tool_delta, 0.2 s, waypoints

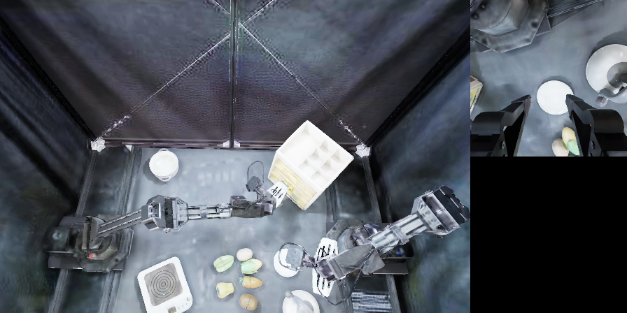R 289 941 84, 10 99 11, -28 13 -95, 42. L 223 1076 367, 53 68 50, -49 73 -47, 0. Camera 1134, 2 90 44, 100 -3 0

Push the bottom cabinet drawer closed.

R500500500500500500501 L502507487500500500500
